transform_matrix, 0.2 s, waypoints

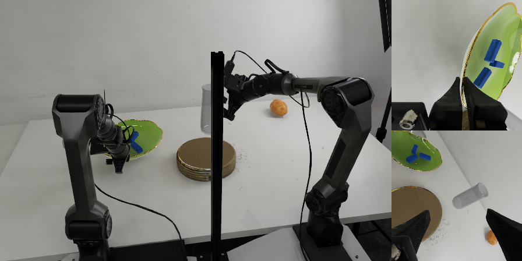R 393 -116 237, 76 35 -55, 65 -49 58, 99. L 393 233 51, 62 -9 -78, 77 -11 62, 5. Camera -665 126 747, 86 -12 -50, -15 -99 -2
right matrix: 0.063 0.647 0.759 0.393 0.798 -0.489 0.351 -0.116 0.599 0.584 -0.548 0.237; gripper: 0.099
left matrix: 0.146 0.773 0.617 0.393 0.989 -0.114 -0.090 0.233 0.001 0.623 -0.782 0.051; gripper: 0.005

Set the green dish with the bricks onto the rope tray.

right matrix: 0.189 0.596 0.781 0.430 0.684 -0.650 0.331 -0.116 0.704 0.472 -0.530 0.233; gripper: 0.100
left matrix: 0.161 0.753 0.638 0.395 0.987 -0.115 -0.113 0.221 -0.012 0.648 -0.761 0.097; gripper: 0.000
